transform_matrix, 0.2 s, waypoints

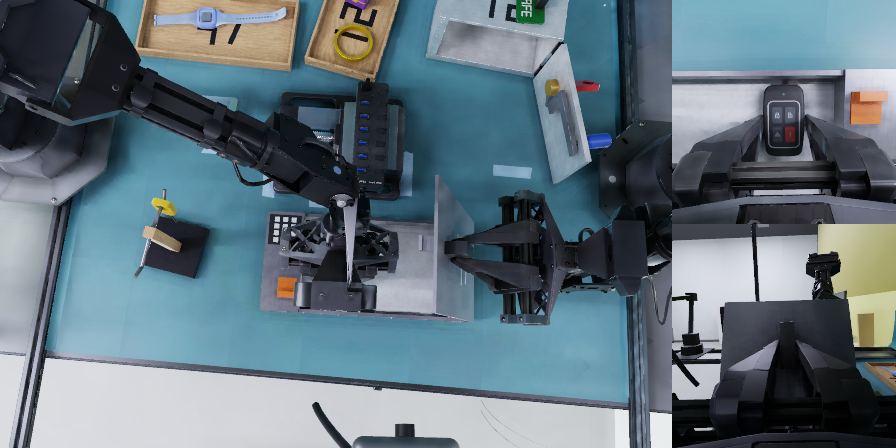R -153 -128 212, -3 94 34, 100 3 -1, 14. L -178 11 32, -43 -2 -90, -3 100 -1, 40. Camera -250 14 790, 20 1 -98, 8 -100 1
right matrix: 0.015 1.000 -0.026 -0.153 -0.343 0.030 0.939 -0.128 0.939 -0.005 0.343 0.212; gripper: 0.014
left matrix: -0.904 -0.027 -0.426 -0.178 -0.020 1.000 -0.021 0.011 0.426 -0.010 -0.905 0.032; gripper: 0.040

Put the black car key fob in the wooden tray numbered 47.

right matrix: 0.012 1.000 -0.027 -0.153 -0.338 0.029 0.941 -0.128 0.941 -0.002 0.338 0.212; gripper: 0.008
left matrix: -0.903 -0.034 -0.427 -0.178 -0.029 0.999 -0.018 0.012 0.428 -0.004 -0.904 0.052; gripper: 0.029
